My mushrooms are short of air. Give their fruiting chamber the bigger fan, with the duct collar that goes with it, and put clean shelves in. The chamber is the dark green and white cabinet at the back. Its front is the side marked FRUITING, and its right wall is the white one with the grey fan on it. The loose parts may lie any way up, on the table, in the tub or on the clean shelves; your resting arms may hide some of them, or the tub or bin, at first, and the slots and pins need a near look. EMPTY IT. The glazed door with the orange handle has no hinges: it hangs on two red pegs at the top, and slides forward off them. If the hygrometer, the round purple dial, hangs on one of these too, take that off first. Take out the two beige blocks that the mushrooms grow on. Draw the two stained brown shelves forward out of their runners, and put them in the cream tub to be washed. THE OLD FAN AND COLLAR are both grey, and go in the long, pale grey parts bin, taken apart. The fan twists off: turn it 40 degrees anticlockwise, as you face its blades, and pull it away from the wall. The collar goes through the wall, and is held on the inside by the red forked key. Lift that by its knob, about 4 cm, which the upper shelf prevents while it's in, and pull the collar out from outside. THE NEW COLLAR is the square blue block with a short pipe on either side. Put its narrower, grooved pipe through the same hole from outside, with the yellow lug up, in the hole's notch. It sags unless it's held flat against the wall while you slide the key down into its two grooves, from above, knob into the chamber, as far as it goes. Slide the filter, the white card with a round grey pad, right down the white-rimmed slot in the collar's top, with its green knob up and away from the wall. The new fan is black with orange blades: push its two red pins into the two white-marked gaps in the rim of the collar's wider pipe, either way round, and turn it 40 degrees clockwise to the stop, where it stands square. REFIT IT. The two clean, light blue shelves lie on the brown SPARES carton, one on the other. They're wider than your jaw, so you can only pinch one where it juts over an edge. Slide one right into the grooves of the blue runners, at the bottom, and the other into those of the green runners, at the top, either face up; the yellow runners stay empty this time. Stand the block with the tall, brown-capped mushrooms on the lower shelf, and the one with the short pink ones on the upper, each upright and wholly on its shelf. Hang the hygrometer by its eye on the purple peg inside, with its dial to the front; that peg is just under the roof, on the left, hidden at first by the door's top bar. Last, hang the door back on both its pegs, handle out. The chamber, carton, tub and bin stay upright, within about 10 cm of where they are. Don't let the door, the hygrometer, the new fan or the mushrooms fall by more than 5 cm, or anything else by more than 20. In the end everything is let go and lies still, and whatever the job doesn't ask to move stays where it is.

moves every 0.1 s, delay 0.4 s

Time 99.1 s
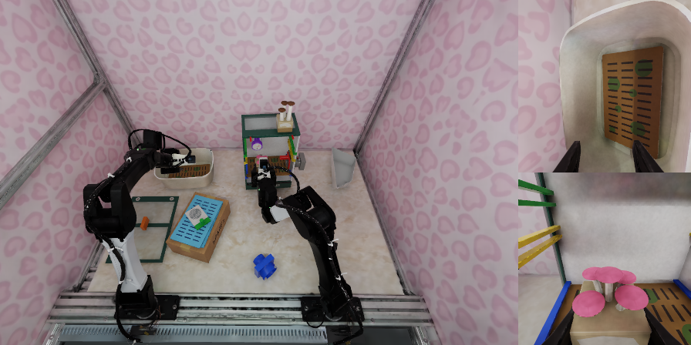C551 R504691416494499600600500506054 L415693418523577559506560420049

R499506470499499500490
R500507464
R500505459
R503501458500501500490
R506502468
R507497472 L500484499
R508493474499502499490 L500469499502500500500
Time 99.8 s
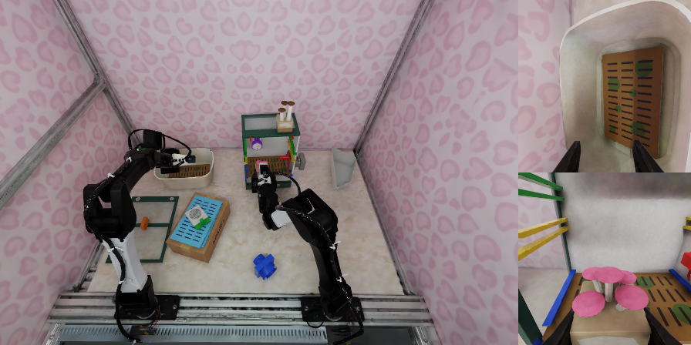C551 R504693408492500600600500508054 L415693418523577559506560420049

R509495472498502498490 L501462497
R506483479498502498490 L510472490501500500500
R505476487497502498490 L519483483
R506473492496502496490 L525487479500500500500
R505486494494501495490 L522487480
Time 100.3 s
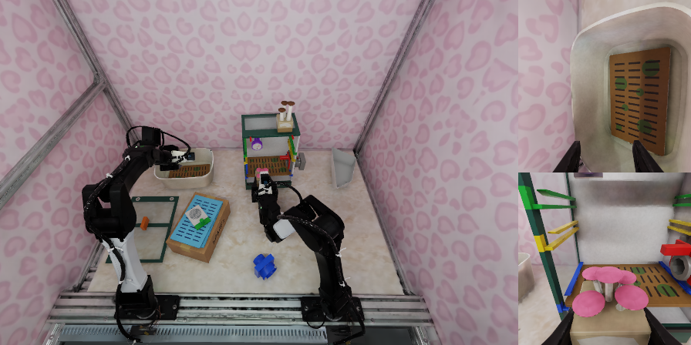C551 R504689396492499600600501508054 L415687420523575562506562422049

R503490497493501494490 L522489481503497501500
R502490500492501493490 L524491484505495501500
R502481502493501494490 L529495484506495501500
R502482502494501495490 L524491489507495501500
R502481504494501495490 L523489492509495500500
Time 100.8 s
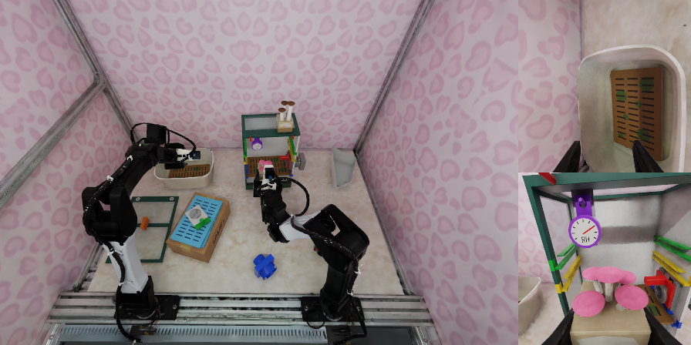C551 R507672391493493600600505507054 L423683416526575561503562422049

R500484505493501494490 L523488493511494500500
R499480506493500494490 L527490491512494500500
R500485505494500494490 L521488494511494500500
R501483507494500495490 L523487495512494500495
R500483509493500494490 L522487497513493500495
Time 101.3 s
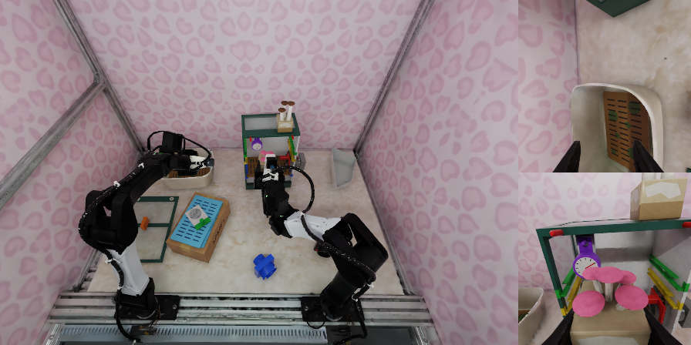C551 R507658391494494600600504506054 L437686411526573563501565424049

R498477511493500494490 L526489495514493500500
R498482509494499495490 L520488496513493499500
R496486512493499494490 L522490497514493499500
R493493517492499493490 L522493498515493499500
R490493522491499492490 L526497498515493499500
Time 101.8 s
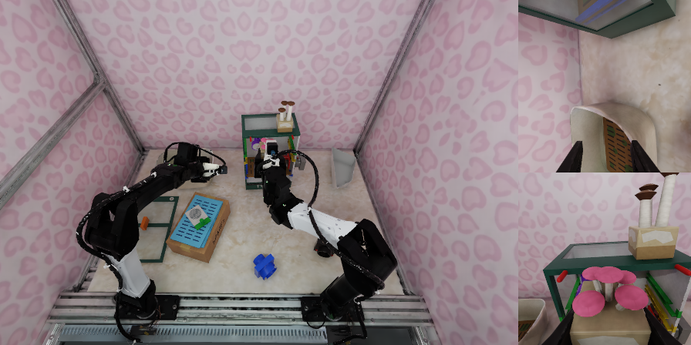C551 R508644393495494600600504505054 L450689407526568569500571429045

R489503521491499492490 L520496499513493499500
R487509526490499491490 L522498500513493499495
R485510531489499491490 L523505500513492500495
R484501537491499492490 L528512498513492501500
R487506528492498493490 L519510498510493500500
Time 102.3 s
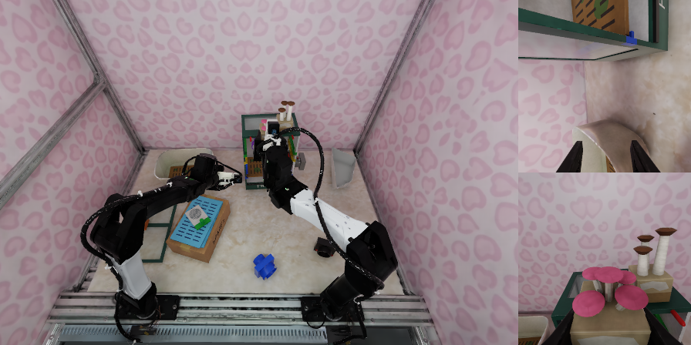C551 R508627396495493600600505505054 L464692403526560576499578438045

R486522529492498494490 L519505498512493499500
R483539533492498493490 L521500499514493498500
R479546542493499494490 L526501498516492498500
R483549534493499494490 L533502496516493499495
R489542521495499496490 L534499496517493498495
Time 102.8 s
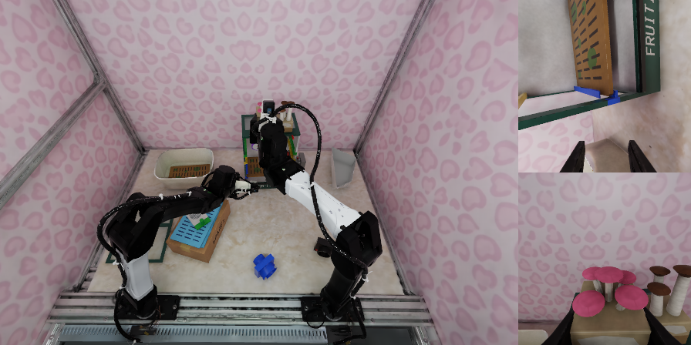C551 R505618405495494600600504505054 L479696400526551582497585448041

R494531511498499498490 L533492500518493497500
R497523507 L519484505516492496500
R498523506 L520480504517492496500
R498521505 L523483501518492496500
R498520504498499498490 L529488499518493497500
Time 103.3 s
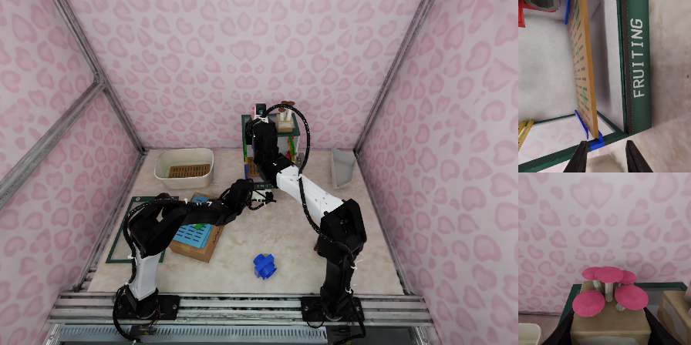C551 R501630415495500600600500505054 L493702396526540588496592460037

R499519503 L530496498520494498495
R500518502498499498490 L524496500521494498495
R500515502 L515492504520493497500
R500512502 L502486511517493497500
R500510502 L494479515513493496500
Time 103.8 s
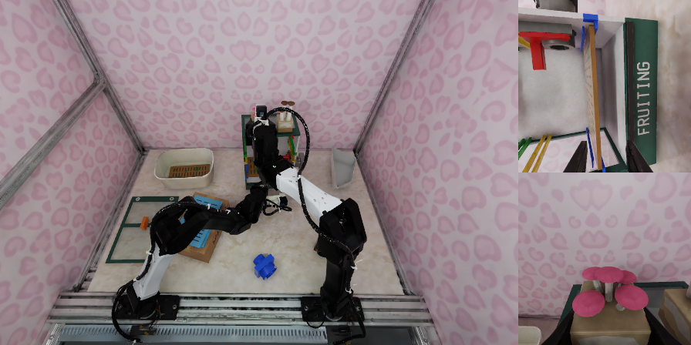C551 R501631415495498600600501505054 L507702395525524594498597476036

R500510502 L491478516510494495500
R500510502 L489482516508494495500
R500508501 L487490516506494497500
R499505501 L487496515504495498500
R499503501 L488497513503496498500
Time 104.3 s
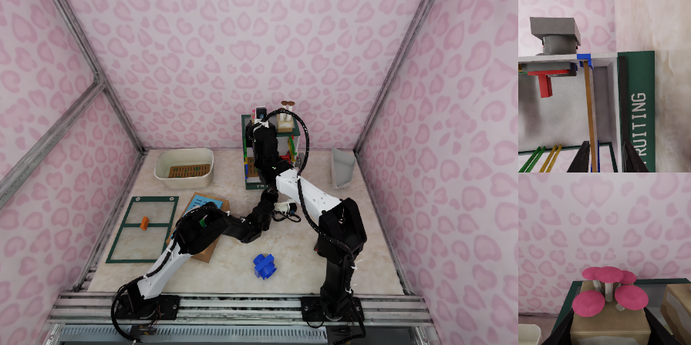C551 R501633415494499600600501506054 L516705396525507596497600493032

R499503501 L489495513503496498500
R499503501 L491494511504497497500
R500503501500500500535 L493494508503497497500
R500503501500500500535 L493496505502497498500
R500503500500500500528 L494496503502497498500
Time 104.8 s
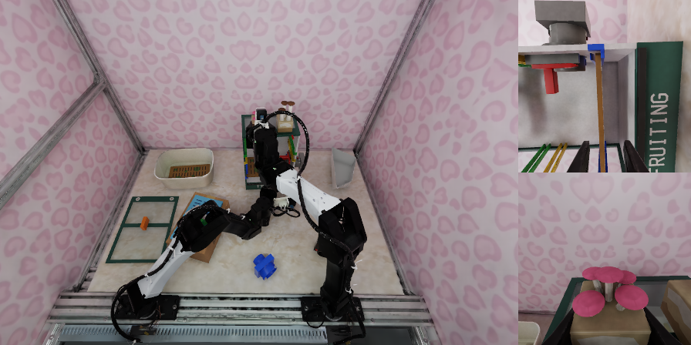C551 R501634415494499600600501506054 L514703400523502597498600498032

R500505500 L494496503502498498500
R500505501 L494496503502498498500
R500504501 L494497503501498498500
R500503501 L495498503
R500503500 L496500502
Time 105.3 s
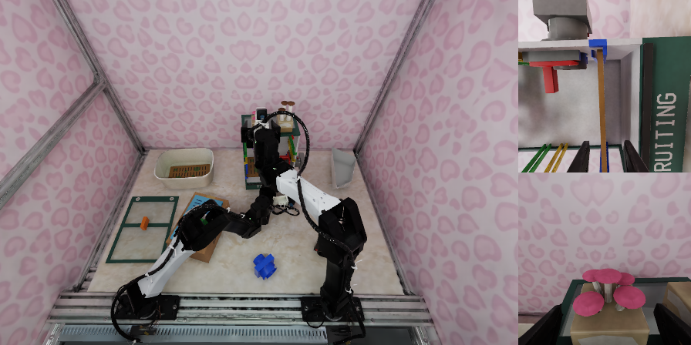C551 R501634415494498600600501506087 L514702402522501597498600500032

R499503500 L498500501
R499502500
hold
hold
hold
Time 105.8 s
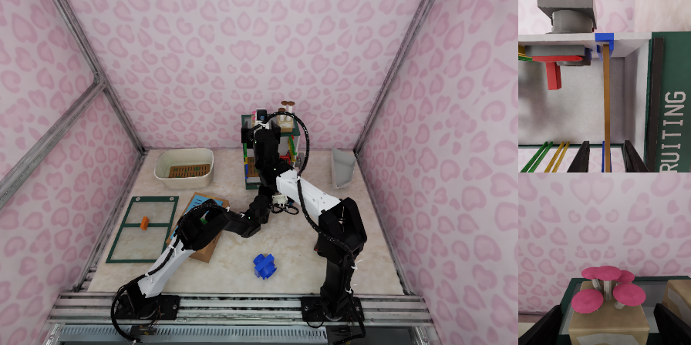C551 R501634415494499600600501506087 L513701403521499598500600501032

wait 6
L499501508
L498502516499499501500
L497501523
L497503525
L500504519498501502500
L503506513498503502500
L505507505498503503500
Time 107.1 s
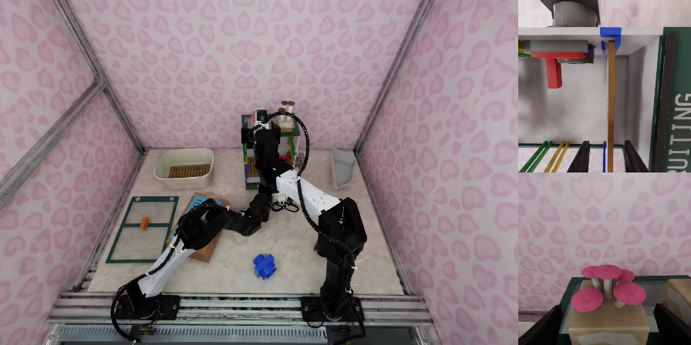C551 R501635415494499600600501506087 L512700406519498598502600502032

L506507501498504503500
L505506500498503502500
L505505499498503502500
L504505500499502502468
L504504500499502502468
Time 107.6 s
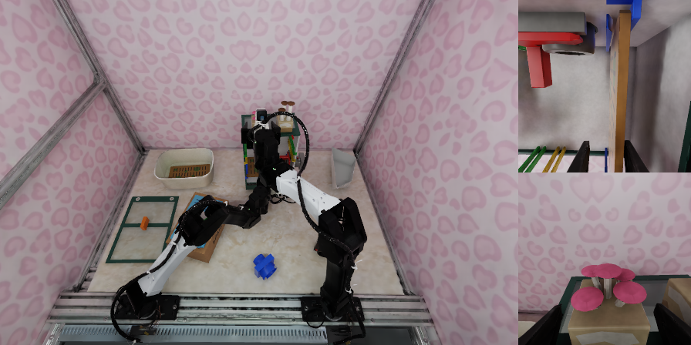C551 R501635415494499600600501506087 L511699413517498599502600502032

L504503500499502502489
L503497499500502500495
L502498499500501500495
L502498499500501500495
L505490490501502499495
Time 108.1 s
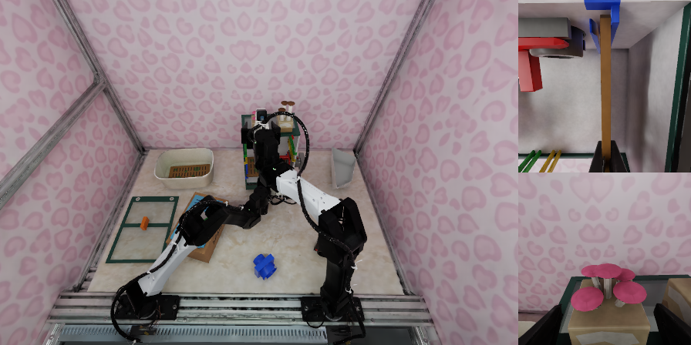C551 R501635415494499600600501506087 L511701413518500598500600500006

L507482481502502498495
L507483477502502498495
L504483476
L505483468502500497495
L505484461502500497495
L505484455502499497495
L505484453503499497495
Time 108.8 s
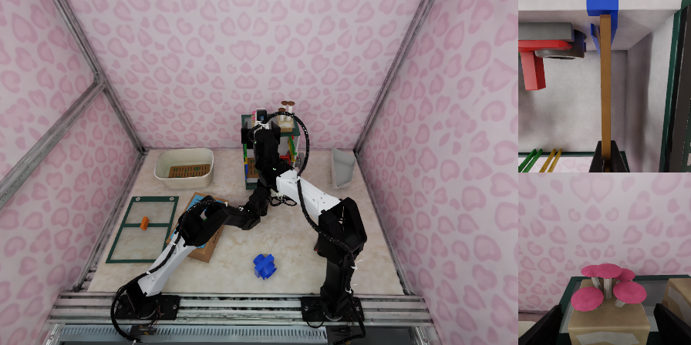C551 R501635415494499600600501506087 L511701411519500598500600500006

L505487454502498498495
L504489457502498498495
L503489468502498498495
L502489472500499498495
L502489474498499498495
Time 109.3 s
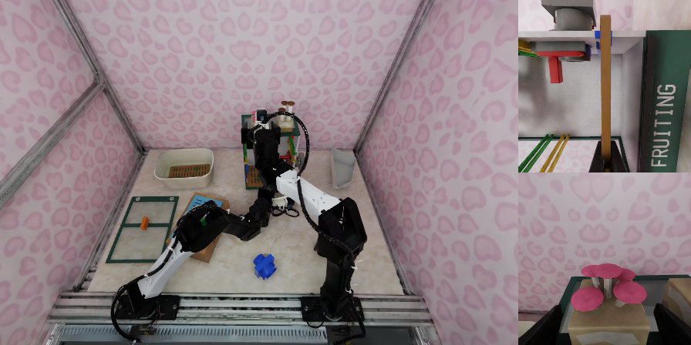C551 R501635415494499600600501506087 L512701398519500598501600500006

L502490473497499499495
L501490479497499499495
L501490482497499499495
L500491483497499499495
L500491482497499499495
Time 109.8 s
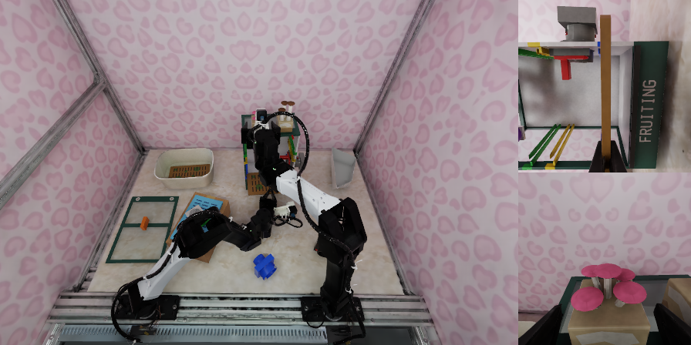C551 R501635415494499600600501506087 L513701388517500598501600499006

L500491482497499499495
L500491482497499499495
L500492482496499499495
L499492485
L498490489
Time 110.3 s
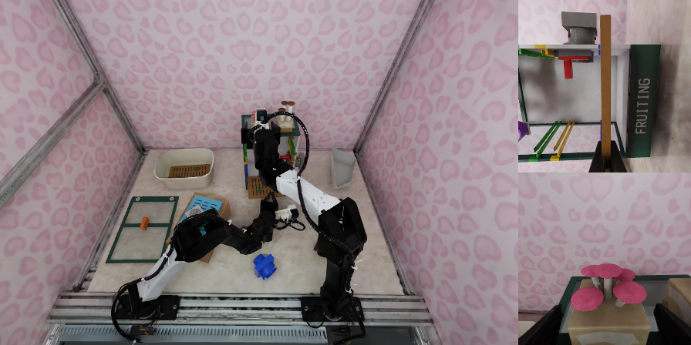C551 R501635415494499600600501506087 L514701384516504599501600496006

L495486494501498497495
L494482496502498496495
L494481496502498495495
L494481496502498495495
L496481497502498495495
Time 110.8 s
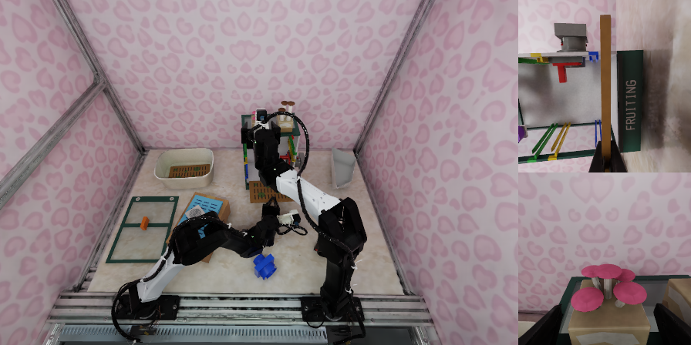C551 R501635415494499600600501506087 L515703379518509598498600491006

L497486498502498496495
L498494498501498498495
L499500499
L499502499
hold
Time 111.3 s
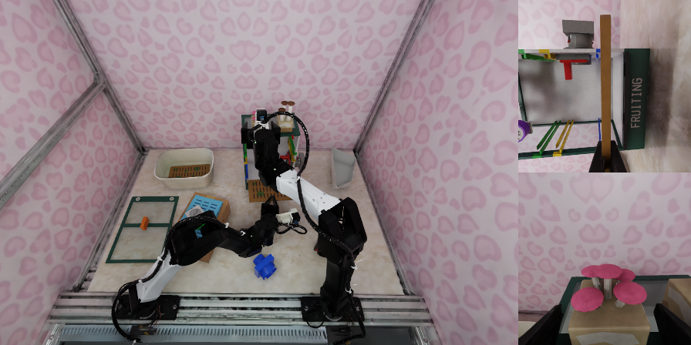C551 R501635415494499600600501506087 L514699379518508598500600492006

hold
hold
hold
R500495493 L487496497498500500495
R500489485502500501500 L473491494496500500495
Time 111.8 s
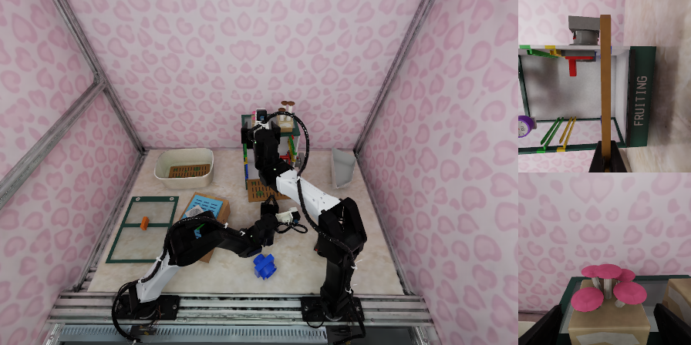C551 R501635415494499600600501506087 L514698379516507598502600493006

R502484478503500502500 L463485491494500499495
R502483477503500502500 L473481494495501498495
R504483476503500502500 L471483498494501498495
R506486477 L467492498491501500495
R507492477 L459498495489502503495
R505495481 L470500497491502503495
R506494476 L471499500490502502495
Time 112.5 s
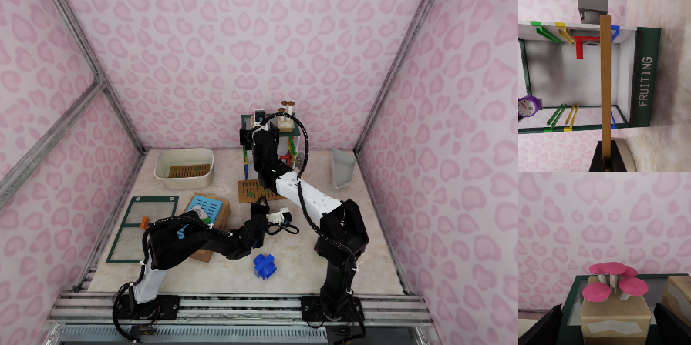C551 R500633412493498600600501507087 L504692374516510598505599489006

R507494470 L469501502489502503495
R508494463 L460502501487502504495
R507490469502500502500 L468503501489502504495
R518497477499501500492 L470503502488503503495
R528509483496501497492 L469507503486504504495
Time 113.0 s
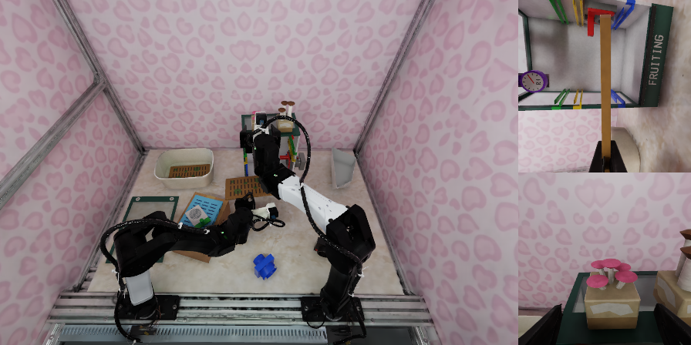C551 R500633407493499600600501507087 L491686373517517597507598482006

R536523484491501494500 L461508504484503505495
R530522488492501494500 L468507503487502504495
R527524493491500495489 L471505503487503503495
R524529496489498495489 L471506505486505503495
R528536498486497494494 L464502508485504503495
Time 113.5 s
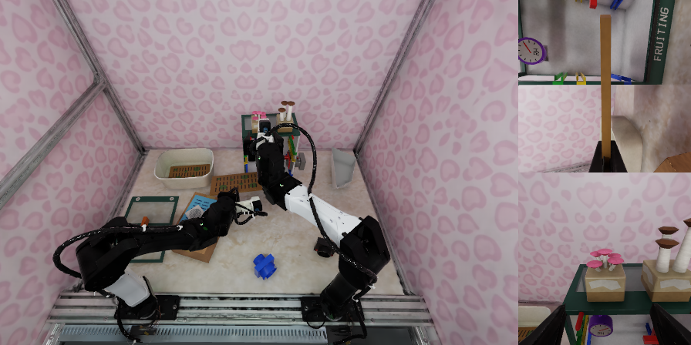C551 R504633398494500600600500506080 L476680375517526595508596472006

R524530497488497495500 L472498507488504502495
R522529496488497497489 L476493508489505501495
R522530496487497498489 L475493510488506500495
R527534497486497498494 L467491513487505501495
R523530495488497498500 L474492509490505501495
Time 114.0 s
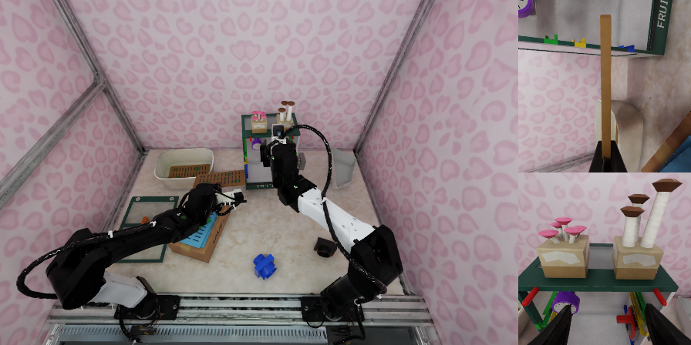C551 R517641398497512599600494504069 L461678378516538591508592461006

R521533496487497499489 L477497510488507501495
R521535497485497500489 L476504512485507502495
R525539500483497500495 L469506517483507502495
R520534499486498500500 L477510514485506502495
R517535498485497501490 L480514513484507501495
